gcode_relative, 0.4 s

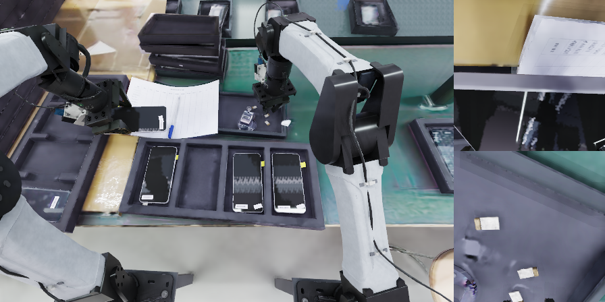R 473 -93 42, 0 0 -100, 34 -94 0, 23. L 381 287 112, 22 -26 -94, 97 17 18, 76. Camera 50 2 551, 48 4 -88, 4 -100 -3

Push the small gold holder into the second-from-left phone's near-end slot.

T1 G91 G1 X2.1 Y-1.2 Z1.8 A0.8 B0.5 C-16.4 S22.7
T2 G91 G1 X0.0 Y0.0 Z0.0 A0.0 B0.0 C0.0 S59.7
